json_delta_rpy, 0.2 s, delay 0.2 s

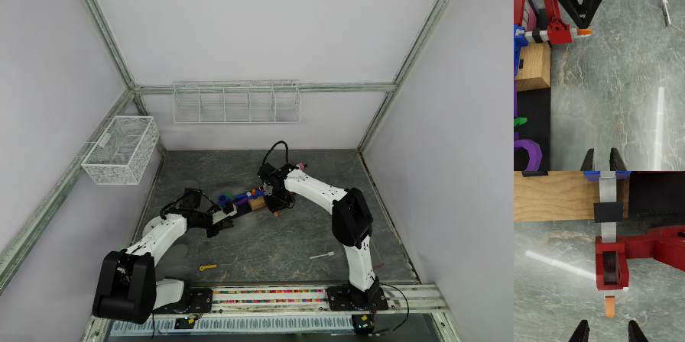R 318 -38 91, 3 2 -100, 38 -93 -1, 31. L 242 149 117, 18 -75 -64, -97 -25 1, 13. Camera -114 58 871, 64 -2 -77, -2 -100 1

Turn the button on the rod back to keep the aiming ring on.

{"right": {"position": {"x": -0.9, "y": -0.9, "z": -4.2}, "rotation": {"roll": -0.2, "pitch": 0.3, "yaw": 0.0}}}
